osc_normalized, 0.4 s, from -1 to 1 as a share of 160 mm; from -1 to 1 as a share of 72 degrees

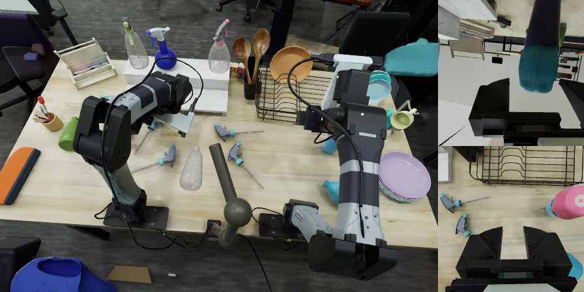R 253 -266 258, 58 1 -81, 0 -100 -1, 38. L 314 311 171, 22 85 -48, -97 19 -11, 92. Camera -186 -20 849, 49 2 -87, 7 -100 1

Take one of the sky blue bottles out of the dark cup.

[0.000, 0.000, 0.000, 0.000, 0.000, 0.000, 0.17, 0.000, 0.001, 0.002, 0.002, 0.001, -0.001, -1.00]
